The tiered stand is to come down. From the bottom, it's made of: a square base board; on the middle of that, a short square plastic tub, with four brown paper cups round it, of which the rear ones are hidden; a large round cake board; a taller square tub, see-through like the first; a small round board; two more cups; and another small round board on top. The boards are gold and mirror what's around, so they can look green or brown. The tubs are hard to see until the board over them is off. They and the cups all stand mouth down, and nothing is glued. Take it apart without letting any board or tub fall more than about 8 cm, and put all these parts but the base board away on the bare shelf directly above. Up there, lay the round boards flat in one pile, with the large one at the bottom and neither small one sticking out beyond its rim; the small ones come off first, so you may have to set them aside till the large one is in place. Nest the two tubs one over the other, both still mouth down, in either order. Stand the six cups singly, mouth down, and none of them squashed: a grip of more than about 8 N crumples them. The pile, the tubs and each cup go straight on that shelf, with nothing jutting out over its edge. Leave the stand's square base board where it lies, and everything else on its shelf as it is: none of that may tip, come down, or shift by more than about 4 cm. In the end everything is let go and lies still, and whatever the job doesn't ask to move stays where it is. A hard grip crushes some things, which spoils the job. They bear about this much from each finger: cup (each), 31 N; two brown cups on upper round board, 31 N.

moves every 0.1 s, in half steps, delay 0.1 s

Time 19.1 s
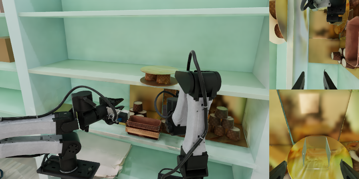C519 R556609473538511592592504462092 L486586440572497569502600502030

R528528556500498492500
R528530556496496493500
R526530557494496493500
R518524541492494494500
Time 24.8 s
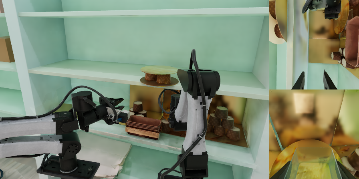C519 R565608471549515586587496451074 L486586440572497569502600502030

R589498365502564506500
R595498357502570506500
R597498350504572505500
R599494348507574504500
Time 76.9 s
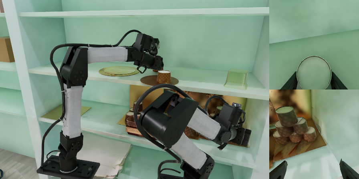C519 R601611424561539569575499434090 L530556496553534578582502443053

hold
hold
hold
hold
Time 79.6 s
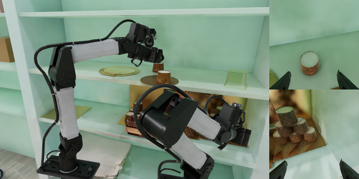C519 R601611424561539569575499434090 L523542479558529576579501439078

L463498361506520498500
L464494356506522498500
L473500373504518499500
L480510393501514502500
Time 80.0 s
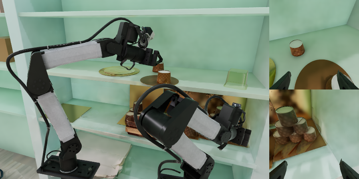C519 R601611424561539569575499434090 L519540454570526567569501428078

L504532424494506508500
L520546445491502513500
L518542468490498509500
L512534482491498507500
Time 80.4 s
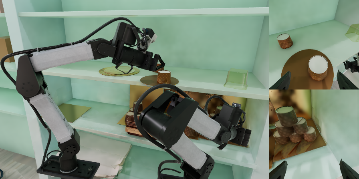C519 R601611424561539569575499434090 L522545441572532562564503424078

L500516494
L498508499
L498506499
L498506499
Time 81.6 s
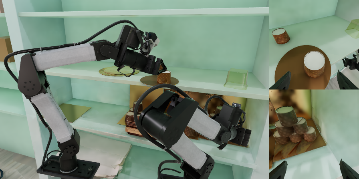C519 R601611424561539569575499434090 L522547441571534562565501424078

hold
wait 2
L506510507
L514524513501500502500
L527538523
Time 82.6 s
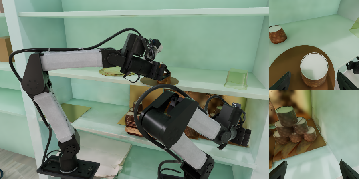C519 R601611424561539569575499434090 L528554446570533564567500426078

L529520521501506504500
L518504512
L513500509
L510502507
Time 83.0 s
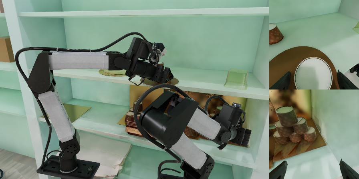C519 R601611424561539569575499434090 L531557447570534563567501425078

L511502509
L511502509
L511502509
L508500506
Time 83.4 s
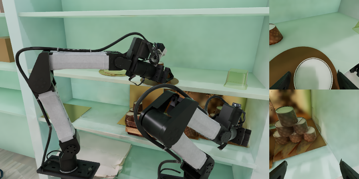C519 R601611424561539569575499434090 L531557448570535562566501425078

L505496503
L502492501
L502492501
L501492502
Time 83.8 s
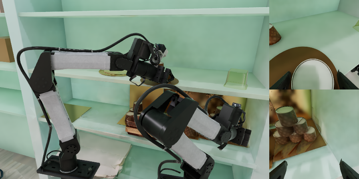C519 R601611424561539569575499434090 L532558448571535561565502424078

L501492502
L500492500
L500492500
L500492500
L500494500
hold
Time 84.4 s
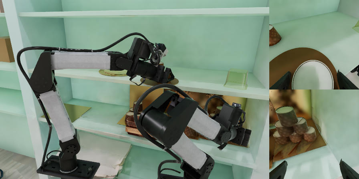C519 R601611424561539569575499434090 L532557448571534562565502424078

hold
hold
L500500500500498500495
L500500500499498498495
L500500500499500498495
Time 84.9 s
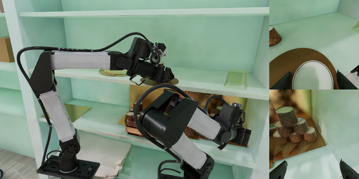C519 R601611424561539569575499434090 L532557448571534562565502424073

L500502500500500500495
L499504498500500500495
L499504498500500500495
L499504498500500500495
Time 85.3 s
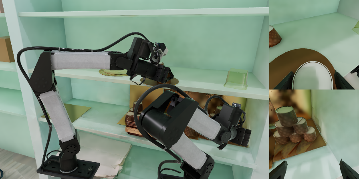C519 R601611424561539569575499434090 L532556449571533562565502424066

L498504499498500501495
L498504501498500501495
L499504498498500501495
L499504498499500502495
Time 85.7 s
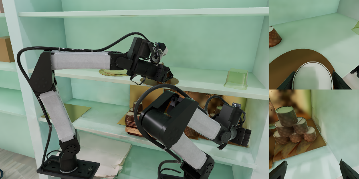C519 R601611424561539569575499434090 L532556449571533562565502424059

L499504498498500501495
L498504501500500500495
L498504501500500500495
L499504498501500502495
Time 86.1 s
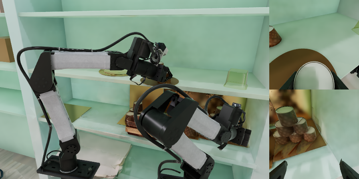C519 R601611424561539569575499434090 L532556449571533562565501424054

L499504498501500502495
L498504501500500500495
L498504501500500500495
L500504500500500500509
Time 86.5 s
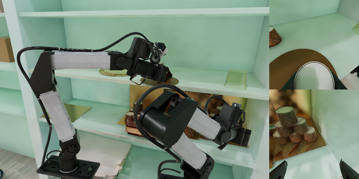C519 R601611424561539569575499434090 L532556449571533562565501424052

L499504498
L498504501
L498474499501500496500
L498444494504500491500
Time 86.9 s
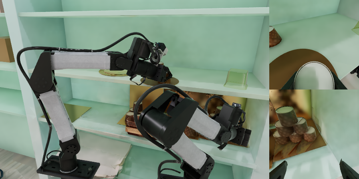C519 R601611424561539569575499434090 L532556449571533562565501424052

L493430491502500493500
L490420493501498496500
L492432494501498496500
L497454497501498496500
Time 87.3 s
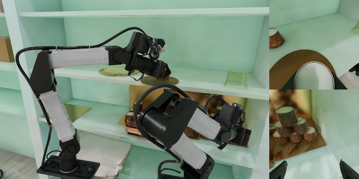C519 R601611424561539569575499434090 L530550448571535562565502424052

L501472498
L504474499
L506470498
L506472498
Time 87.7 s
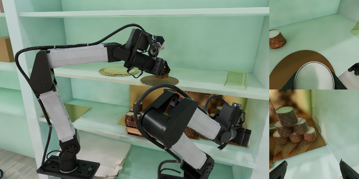C519 R601611424561539569575499434090 L530550448570536562565502424052

L506474498
L504480501
L502488501
L502496501
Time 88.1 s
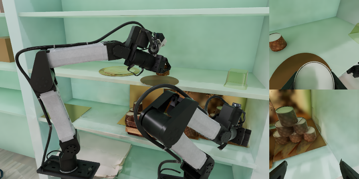C519 R601611424561539569575499434090 L530547448571534562566501425052

hold
hold
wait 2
L506496513502496499500
L509492526501492498500
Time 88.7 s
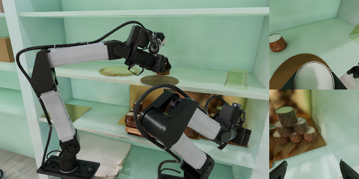C519 R601611424561539569575499434090 L531547448570534563566501425052

L524496547501488498500
L532498564501484498500
L544504589500476500500
L549510609501472502500
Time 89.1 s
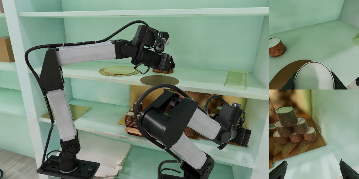C519 R601611424561539569575499434090 L537546455567533567570502429052

L553482622503472495500
L552454627505474488500
L548456618503480489500
L540474605502484493500
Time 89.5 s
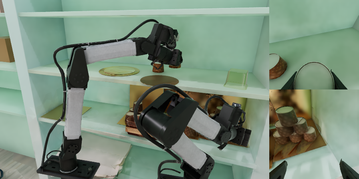C519 R601611424561539569575499434090 L549541474559529575579500439052

L534516586499488498500
L533544574498492501500
L526564555497496503500
L519566545
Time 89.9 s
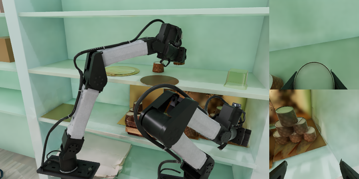C519 R601611424561539569575499434090 L556546485555529578582499443052

L510572528496500507500
L505590517492500515500
L502578514492500515500
L502558514494500510500
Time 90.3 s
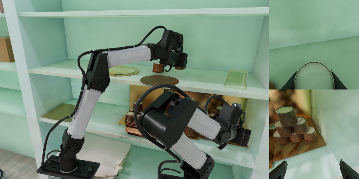C519 R601611424561539569575499434090 L557552487554531578582500443052

L499542513496500507500
L497536511496500507500
L497536511496500507500
L497536511495500505500
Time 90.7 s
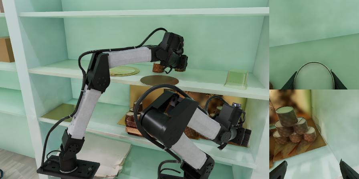C519 R601611424561539569575499434090 L557553487554532578582501443052

L497532511495500505500
L498520509
L500508506
hold
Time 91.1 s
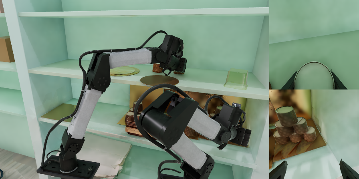C519 R601611424561539569575499434090 L557557489552534578583502444052

hold
hold
L502502499500502500526
L502502499500502500526
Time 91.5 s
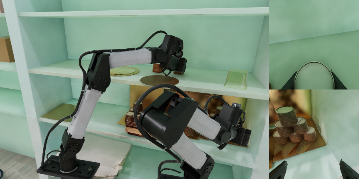C519 R601611424561539569575499434090 L557557489552534578583502444065

L502500499500500500513
L500496500
L500496500
L498494501
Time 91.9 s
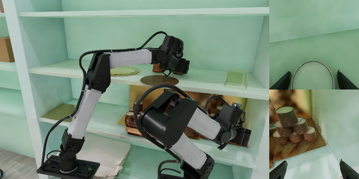C519 R601611424561539569575499434090 L557558489553535577582502443077

L500492500
L499492498
L500492500
L500492500
L500492500
L499492498
L499492498
L500492500
L500494500
L500496500
hold
